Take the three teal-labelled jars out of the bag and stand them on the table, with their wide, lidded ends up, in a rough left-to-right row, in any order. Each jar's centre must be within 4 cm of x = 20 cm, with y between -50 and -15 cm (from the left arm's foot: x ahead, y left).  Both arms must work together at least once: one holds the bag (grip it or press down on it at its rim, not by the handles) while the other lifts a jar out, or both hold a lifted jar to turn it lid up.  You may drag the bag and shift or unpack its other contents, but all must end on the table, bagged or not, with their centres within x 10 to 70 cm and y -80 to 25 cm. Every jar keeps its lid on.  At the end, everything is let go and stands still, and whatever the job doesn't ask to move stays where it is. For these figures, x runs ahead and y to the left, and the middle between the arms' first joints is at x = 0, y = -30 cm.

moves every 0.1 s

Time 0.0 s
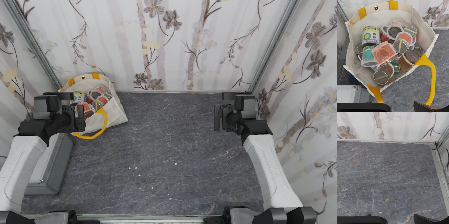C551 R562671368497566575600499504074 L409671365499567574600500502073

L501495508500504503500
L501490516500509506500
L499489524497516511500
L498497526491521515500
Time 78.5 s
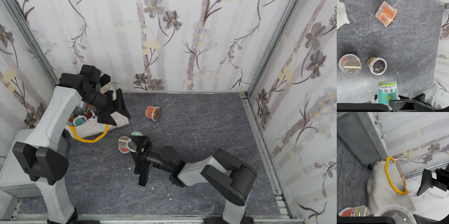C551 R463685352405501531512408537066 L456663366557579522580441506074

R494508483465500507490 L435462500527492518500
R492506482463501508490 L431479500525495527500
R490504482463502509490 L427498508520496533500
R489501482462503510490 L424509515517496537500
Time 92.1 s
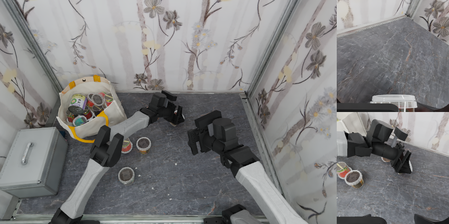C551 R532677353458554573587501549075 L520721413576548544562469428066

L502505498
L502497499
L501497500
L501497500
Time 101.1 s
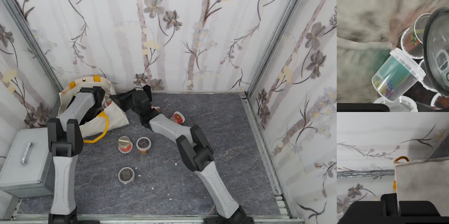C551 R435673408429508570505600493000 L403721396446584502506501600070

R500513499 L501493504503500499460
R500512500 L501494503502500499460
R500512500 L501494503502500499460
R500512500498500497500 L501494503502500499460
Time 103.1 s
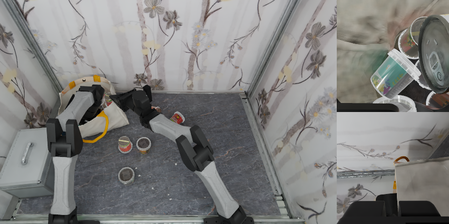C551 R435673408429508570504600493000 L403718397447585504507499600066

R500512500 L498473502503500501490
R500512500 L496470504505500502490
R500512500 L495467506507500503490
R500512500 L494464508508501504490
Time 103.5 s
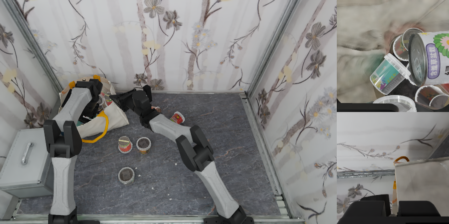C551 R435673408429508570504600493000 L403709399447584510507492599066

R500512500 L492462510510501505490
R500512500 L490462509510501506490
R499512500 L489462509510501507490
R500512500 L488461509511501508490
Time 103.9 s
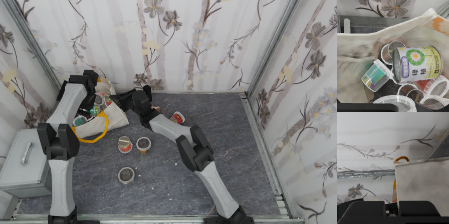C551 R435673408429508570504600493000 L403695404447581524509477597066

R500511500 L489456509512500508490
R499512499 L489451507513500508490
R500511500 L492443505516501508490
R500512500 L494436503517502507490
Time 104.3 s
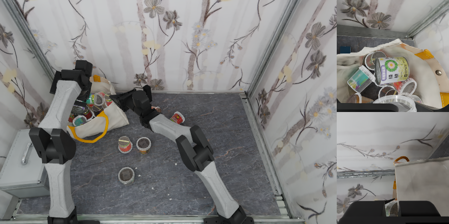C551 R435673408429508570504600493000 L402676409445573541511458590066

R499512499 L501436496516504505490
R500512500 L508439493515506503490
R500512500 L519456491511509499490
R500512499 L528474488505512496490
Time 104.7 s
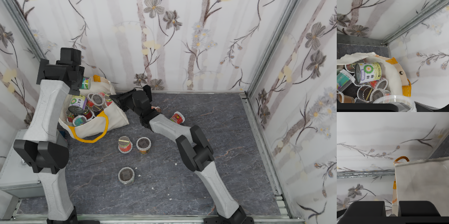C551 R435673408429508570504600493000 L405650408449560561516437576066

R500498500502500501500 L530494489500513495490
R500485500506500505500 L528508492496512496490
R501477498507500506500 L524518495494511496490
R502469497508499507500 L522521496493510497490
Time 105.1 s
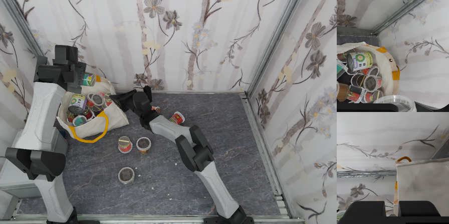C551 R435673408430504571502600496000 L413644405460559570521432570066

R510466490506499506500 L518522497493508498490
R518463483505499505500 L516520497493507498490
R529462472502499502500 L514519497494506499490
R537457467501499501500 L512518496494505499490
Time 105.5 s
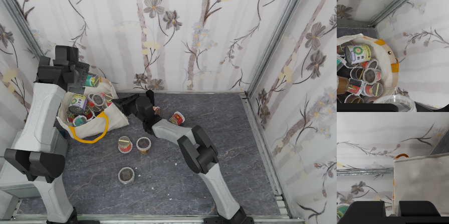C551 R440675401429507570503600494000 L417644404468561572524431569066

R537451473503499502540 L512518495494505499490
R533444482506499506540 L513517496494505499490
R531424488510499510540 L515518495494507498490
R532408489513498514540 L517518494494508498490
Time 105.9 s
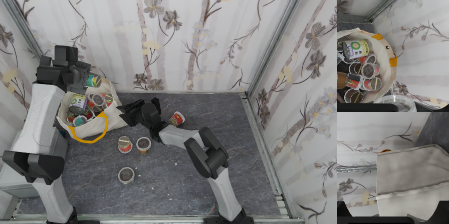C551 R447681392428517568511598486055 L420643403473562574525430567066

R536398492515499516526 L522519493494510497490
R538400493515499516513 L526519492494512496490
R538408491514499515500 L534520490493516494490
R537414489513498514500 L539521487492520493490
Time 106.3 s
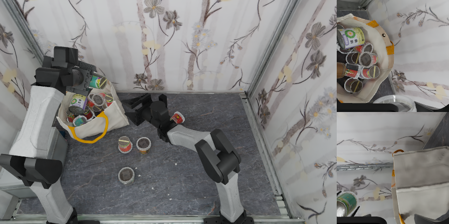C551 R455671389427510567505599491075 L428642400487563577529429563066

R536418487512498514500 L549523485491527491490
R537417486512498515500 L558525482490532489490
R537416485512497515500 L562528481490536487490
R538417483512497515500 L563530480490538486490
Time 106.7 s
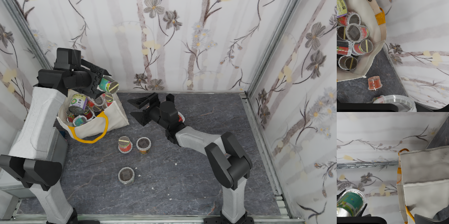C551 R463665385425506566502600493075 L444642395518564574538426555066

R538418482513497515500 L560532479491538486490
R538421481513497515500 L558534479492539486490
R538423480513497514500 L555539478492539486490
R539426479512497514500 L552542477493539485490
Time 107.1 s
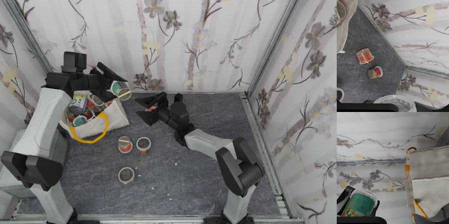C551 R471658381423500564496600496075 L460644390554557562544418537066

R545424475513496515500 L548548476493539485490
R551422470514496516500 L545553475493539485490
R560421463514494517500 L542556473493539485490
R566423456514492517500 L539560472494538484490
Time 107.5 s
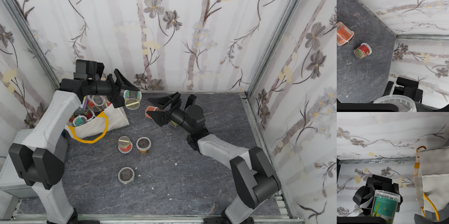C551 R485650375422489562487599500075 L473649383582543538540410515066

R567437449511488516500 L536560471494536485490
R564452443507485513500 L533559470494534485490
R546482444501482508500 L528554474493529488490
R530505446498479504500 L523550477492524490490
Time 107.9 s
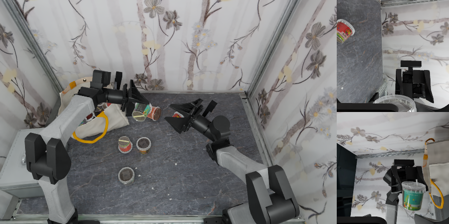C551 R503648362418482554477597498075 L484658376595528510528404499066

R504521460498482501500 L514542486492515495490
R488528475500486500500 L507537492491509498490
R474530491502493499500 L503533497491504501490
R466530499503498499500 L503534500490502502490
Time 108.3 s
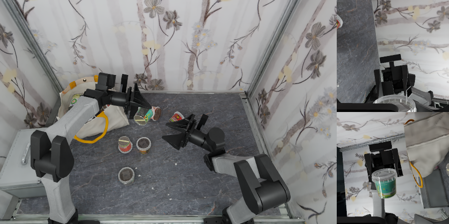C551 R497667354410490542481597484075 L486659372597523501523403495066

R468510506508502500500 L503535501489501503490
R473492515510505502500 L503535502489501503490
R486474518512507504500 L502532502490500503490
R495462518514506506500 L502522500493500502490
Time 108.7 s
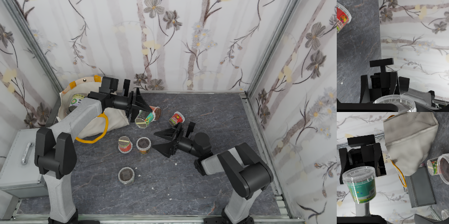C551 R488679353409497541487597479075 L486667373597524498524403502066

R501455517515505507500 L501508499497500501490
R502456514514504507500
R502457513513503507500 L500497500
R502458512513503507500 L500497501
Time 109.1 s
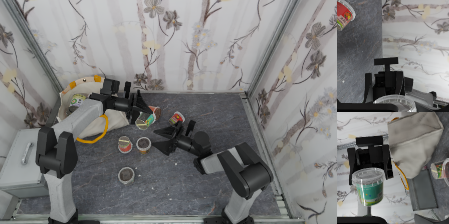C551 R488676355410494543486598484075 L486668373597525498525403504066

R503462510511503506500 L500498501
R503472505508502505500 L500498501
R503480501505501503500 L500497501
R502488501503500502500 L500498501
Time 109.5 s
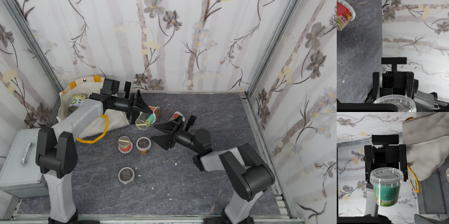C551 R487669356411487543481598492075 L486668373597525498525403504066

R502494501 L500498501
R502499501 L500498501
L500498501
L500498501
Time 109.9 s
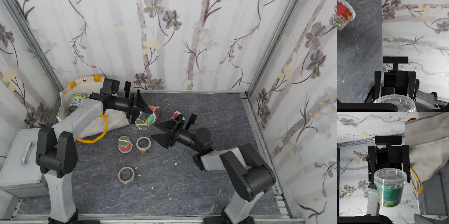C551 R488668357411486544481598493075 L486668373597525498525403504066

L500498501
L500498501
R495497502498499501500 L500498501
R490494506497498501500 L500498501
R485492509497498501500
R482495509497498501500
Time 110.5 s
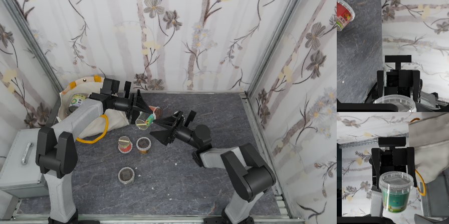C551 R487664360411484543479598493075 L486668373597525498525403503066

R481501508496499500500
R480508508495499499500
R480513510495500499500
R480513511495500499500
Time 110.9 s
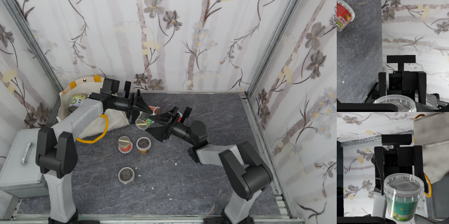C551 R482661361411483541478597493075 L486668373597525498525403503066

R480513510495501498500
R480511510496501499500
R485510509497501499500
R489510508497502499500
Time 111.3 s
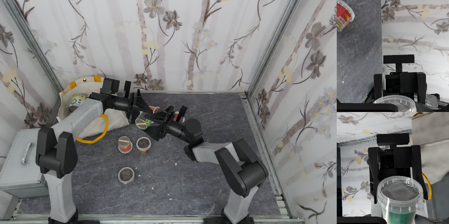C551 R478662363410484541478597491075 L486668373597525498525403503066

R492510506497502499500
R493510505497502499500
R493510505497501499460
R493510505498501499460
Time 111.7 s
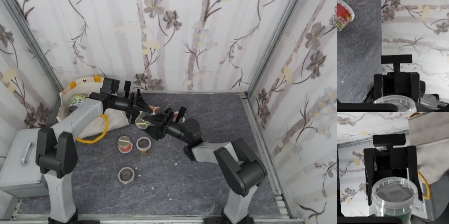C551 R477663363410486541479597489055 L486667373597525498525403504066

R495505504499502500460
R497502503500502500460 L500501498
R498502503500501500460 L501501497
R498502502500501500460 L501501497
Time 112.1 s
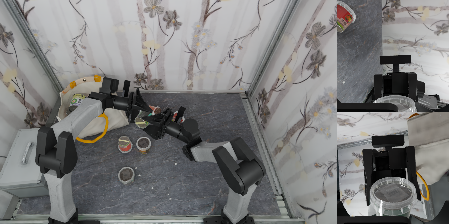C551 R476664364411486542479597489051 L486668374597525499525403503066

R499502501 L502501497
R499502501 L502500496
L502500496
L502500496
L502500496
L502500496
L502500496
L502500496
L502500496
L502500496
L502500496
L502499497
L502499497
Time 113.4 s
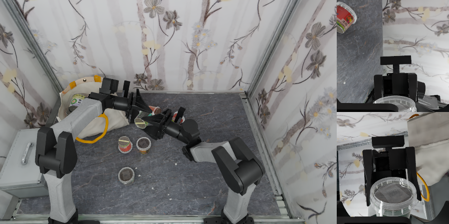C551 R476664364411486543479597489051 L486668374597525500525403503066

L502499497500501500514
L502499497500501500510
L502499497500501500509
hold
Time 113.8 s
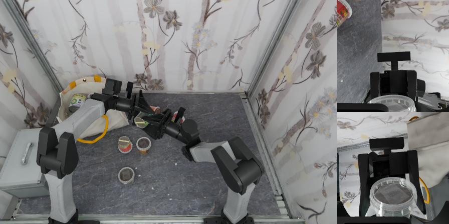C551 R476664365412486545478597489051 L489668371597525495525403503075

R502499497 L493500506
R502500496 L491500509500496500500
R501500496 L493500507500497500500
R502500495 L483497508501497501500
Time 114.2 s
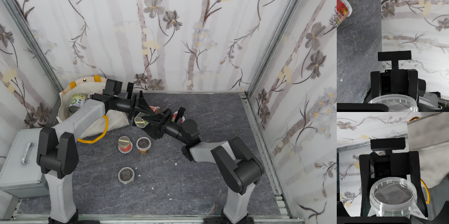C551 R476664365412486545478597489051 L488668371597525495525403505074

R503500495 L474494508
R503506491506497496490 L465489507504498501500
R503510488513497493490 L460483510510499500500
R504519483521496489490 L454476505517497506500
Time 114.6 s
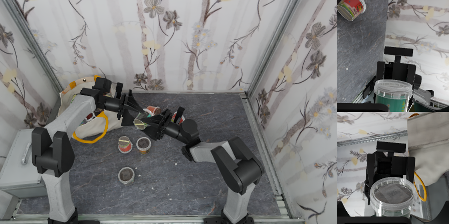C551 R475665363410486541482598494051 L476665370596527497528405514074

R505526479526495486490 L451472501524496511500
R507534476530494483490 L454474495529494519500
R507538474533493482490 L456472492534491527500
R507539472536492482490 L455475492533489532500
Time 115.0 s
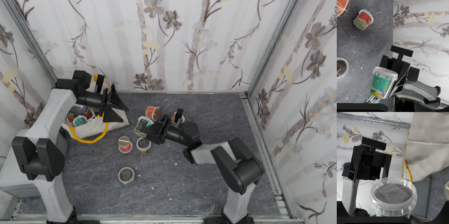C551 R476674357405490531497598522051 L461656366590542510542409498074

R507539471538492482490 L452480495529486535500
R508539471540491483490 L444494504523483537500
R507538470541490484490 L438505511518481539500
R507537470542489486490 L435511515515481540500
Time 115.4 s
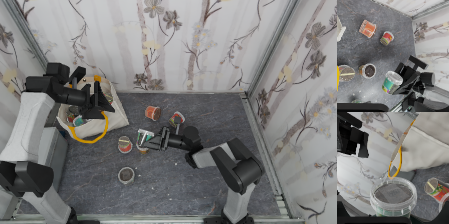C551 R478687350402497520509583555051 L446651364570564534570430488074

R508536470542489487490 L434512516515481540500
R507536468543488488490 L432511518515482540500
R506536468543487489490 L429510520514482541500
R506536469544487490490 L427514524510483541500
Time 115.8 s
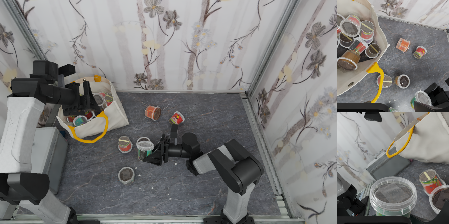C551 R479699342401505509510554583051 L429653368537576554592461493074

R506536471544488490490 L426519528506484540500
R507539472543488490490 L436517526503487535500
R508541473542488491490 L446516523501489529500
R507539480534491494490 L463514517499493520500
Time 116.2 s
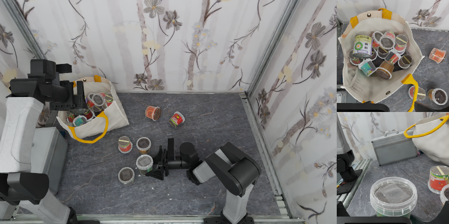C551 R481710333401512499501516599051 L413655374507579561599490501074

R506541486525493495490 L475512512498495513500
R506538492514497496490 L484510508497497508500
R506533493507498497490 L489510508498497505500
R505524494503500497490 L491509508498498504500
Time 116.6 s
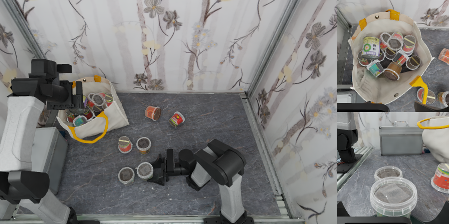C551 R481720332401514497497500600051 L410656375501579561600496503074

R505521493 L491509507498498504500
R504513494 L493508506498498503500
R505510494 L495504504
R505507494 L498500502
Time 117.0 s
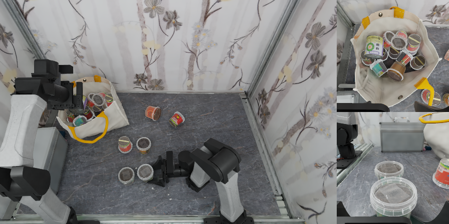C551 R481723332401515497497499600051 L408658376498580559600499505074

R504506494
R504506494 L500498501
R504506494 L501498501
R504506496
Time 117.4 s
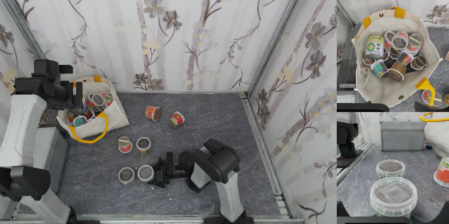C551 R482724331401516497497499600051 L408658376498580559600499505074

R502504498
R501502499
hold
hold
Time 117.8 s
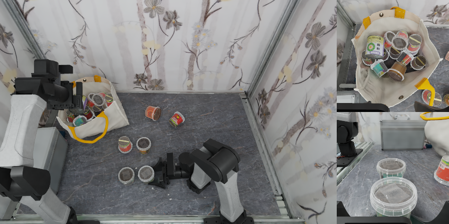C551 R482724330401516497497499600051 L408658376498580559600499505074

hold
hold
R500500500500500500524 L498504507498496501500
R500500500500500500524 L496509513495491502500
R500500500500499500523 L493524524491482504500
